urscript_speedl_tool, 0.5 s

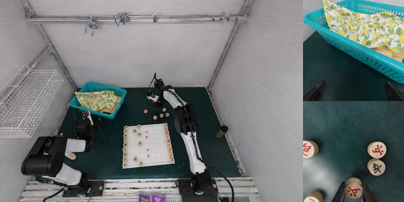R 43 841 645, -22 95 20, 62 -2 78, 25. L -391 793 496, -23 42 88, 97 -1 26, 93. Camera 872, 0 77 64, 100 0 0

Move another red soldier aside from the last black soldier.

speedl(in_tool([-0.004, -0.001, 0.009, 0.01, -0.01, 0.01]), a=5) # right
rq_move(200) # right
speedl(in_tool([0.000, 0.000, 0.000, 0.00, 0.00, 0.00]), a=5) # left
rq_move(0) # left
